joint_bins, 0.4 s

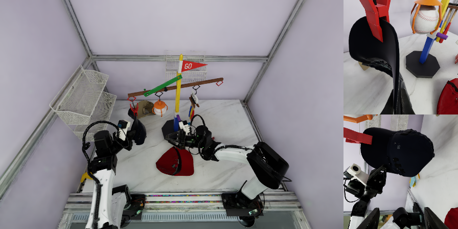R joints 43 93 44 40 -35 74, 263 75 199, 20 97 -14, 14 -17 -98, 61. L joints 15 44 35 -17 40 16, 283 265 235, 83 -45 -34, -47 -88 2, 7. Camera -130 74 885, 64 -2 -77, -1 -100 1

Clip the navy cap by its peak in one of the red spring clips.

128 128 128 128 128 128 172 128 135 124 137 128 127 0
